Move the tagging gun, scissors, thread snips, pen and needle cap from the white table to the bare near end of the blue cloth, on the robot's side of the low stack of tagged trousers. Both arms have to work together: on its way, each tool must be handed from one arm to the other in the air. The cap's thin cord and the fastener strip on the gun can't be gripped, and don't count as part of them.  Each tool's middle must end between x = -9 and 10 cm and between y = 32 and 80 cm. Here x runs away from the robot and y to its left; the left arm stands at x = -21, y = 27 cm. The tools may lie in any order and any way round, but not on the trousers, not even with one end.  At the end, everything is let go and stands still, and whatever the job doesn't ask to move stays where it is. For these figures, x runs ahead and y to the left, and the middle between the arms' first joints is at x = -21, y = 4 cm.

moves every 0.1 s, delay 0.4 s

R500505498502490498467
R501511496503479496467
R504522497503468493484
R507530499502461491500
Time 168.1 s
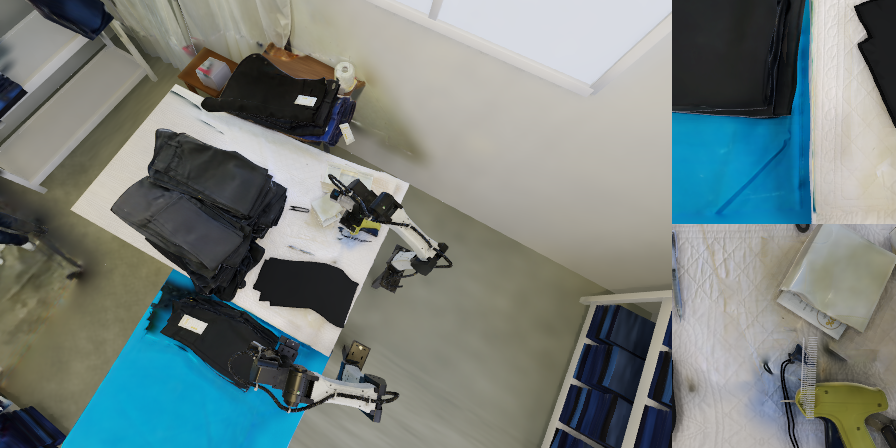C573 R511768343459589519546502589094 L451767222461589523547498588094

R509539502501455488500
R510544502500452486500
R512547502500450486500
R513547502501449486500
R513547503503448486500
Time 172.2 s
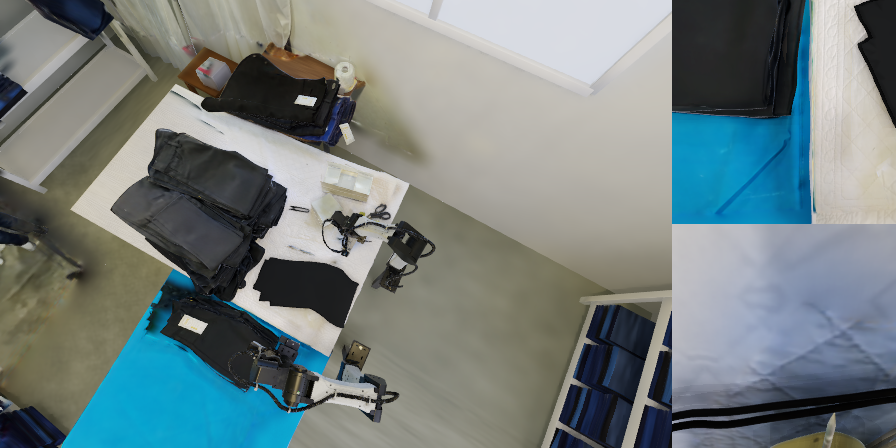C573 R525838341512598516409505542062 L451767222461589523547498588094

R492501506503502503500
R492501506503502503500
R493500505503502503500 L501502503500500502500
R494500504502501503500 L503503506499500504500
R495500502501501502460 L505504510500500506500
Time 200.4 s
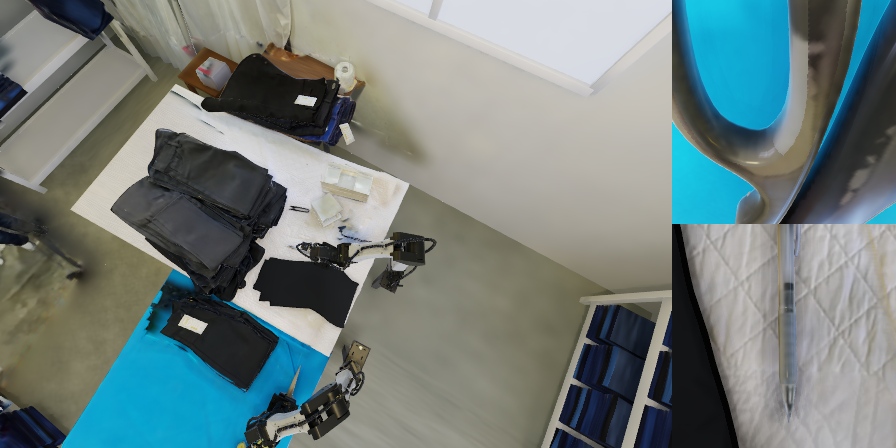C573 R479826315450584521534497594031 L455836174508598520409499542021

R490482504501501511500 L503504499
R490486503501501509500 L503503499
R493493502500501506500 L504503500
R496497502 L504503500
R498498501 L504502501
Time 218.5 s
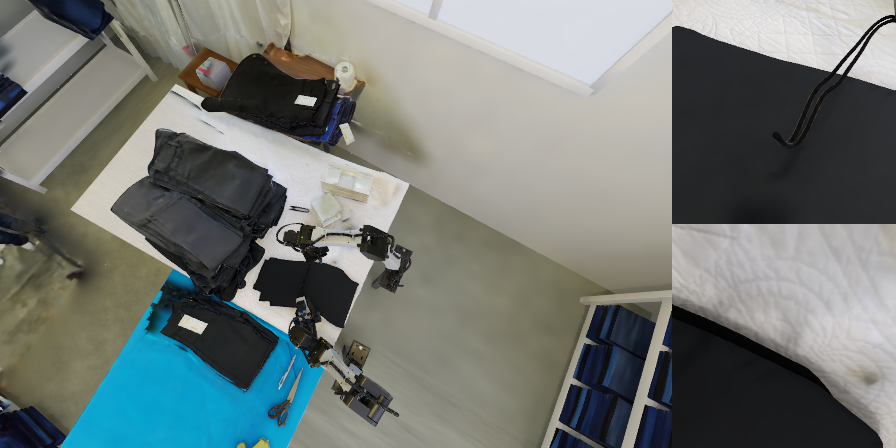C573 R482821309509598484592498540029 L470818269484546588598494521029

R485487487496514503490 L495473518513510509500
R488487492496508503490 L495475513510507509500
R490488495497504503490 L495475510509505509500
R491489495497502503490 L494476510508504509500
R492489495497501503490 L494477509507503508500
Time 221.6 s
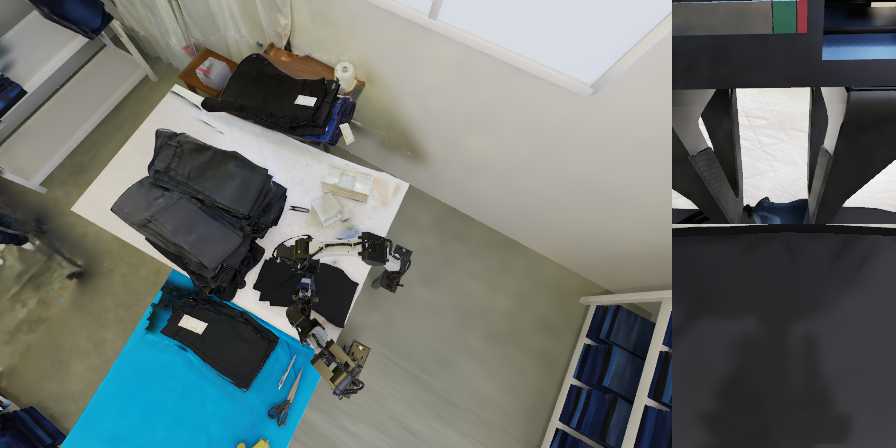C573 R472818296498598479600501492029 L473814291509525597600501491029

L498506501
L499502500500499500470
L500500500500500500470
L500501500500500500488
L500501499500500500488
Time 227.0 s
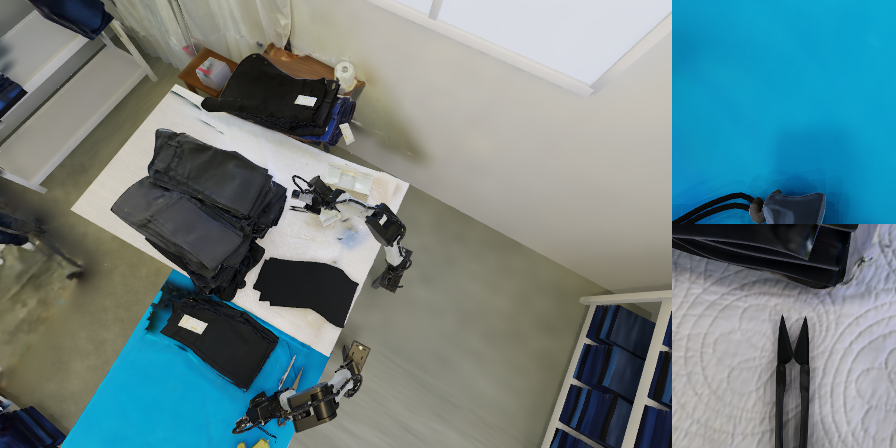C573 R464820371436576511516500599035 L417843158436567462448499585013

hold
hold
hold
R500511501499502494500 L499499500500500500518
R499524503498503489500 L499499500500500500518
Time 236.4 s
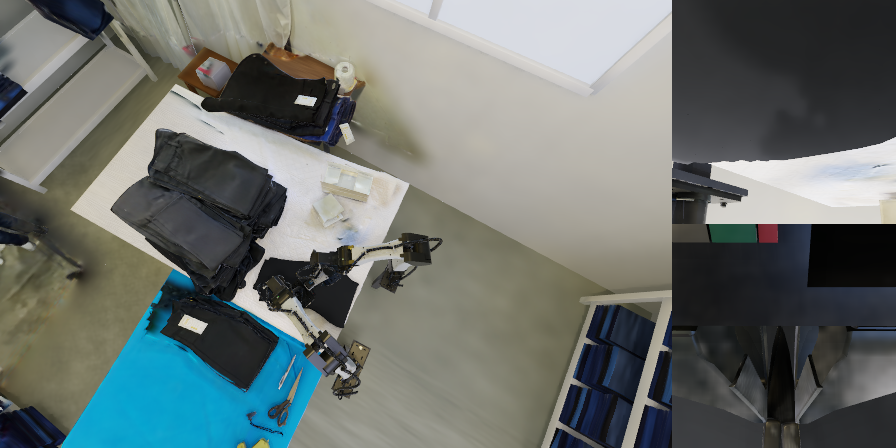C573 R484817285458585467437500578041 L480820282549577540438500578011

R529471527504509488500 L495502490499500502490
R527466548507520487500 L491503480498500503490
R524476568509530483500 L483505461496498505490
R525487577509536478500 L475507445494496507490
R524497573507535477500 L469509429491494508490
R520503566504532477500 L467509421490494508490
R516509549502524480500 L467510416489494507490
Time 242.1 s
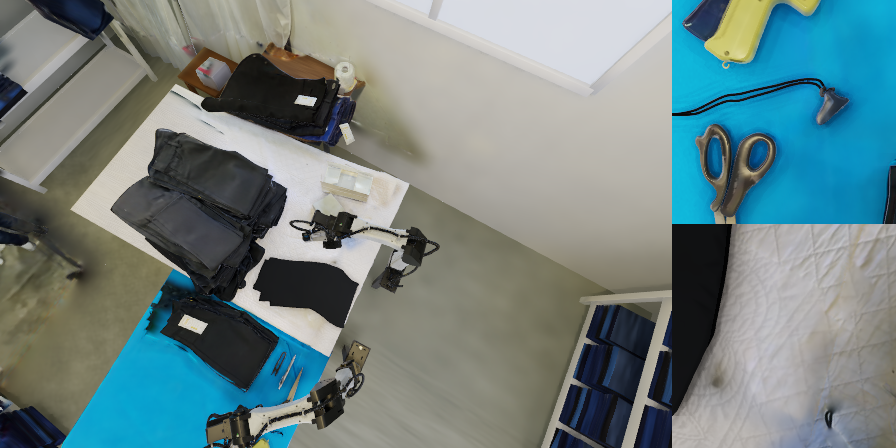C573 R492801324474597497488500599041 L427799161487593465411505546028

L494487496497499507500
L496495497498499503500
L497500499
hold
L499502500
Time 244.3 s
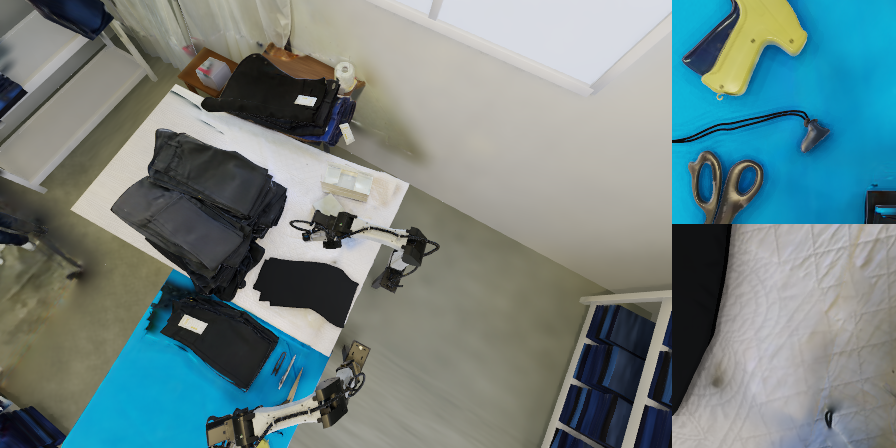C573 R492801324474597497488500599041 L425793159479589460411500545028

done
